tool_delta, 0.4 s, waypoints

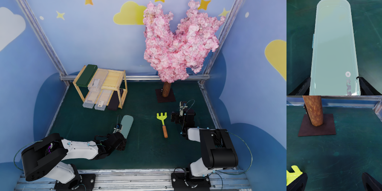R 255 810 511, 4 54 84, 100 -5 -1, 92. L -144 865 357, 19 74 64, 96 0 -29, 75. Camera 885, 0 77 63, 100 -1 0

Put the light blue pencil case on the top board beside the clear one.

R500500500 L543492446501498501459
